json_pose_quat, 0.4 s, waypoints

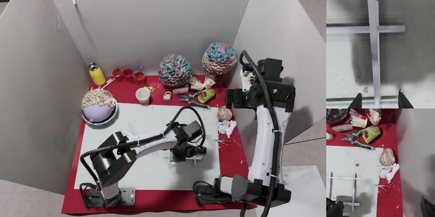R 281 -279 307, 48 -1 -88, -2 -100 0, 92. L 158 -64 45, -5 -10 -99, -100 9 4, 42. Camera -96 5 931, 49 -1 -87, -3 -100 -1
{"right": {"position": [0.281, -0.279, 0.307], "rotation": [0.005, 0.969, -0.011, 0.248], "gripper": 0.092}, "left": {"position": [0.158, -0.064, 0.045], "rotation": [0.050, 0.674, -0.737, 0.020], "gripper": 0.042}}

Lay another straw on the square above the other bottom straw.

{"right": {"rotation": [0.004, 0.969, -0.010, 0.248]}, "left": {"position": [0.205, 0.019, 0.100], "rotation": [0.103, 0.577, -0.807, 0.067], "gripper": 0.030}}
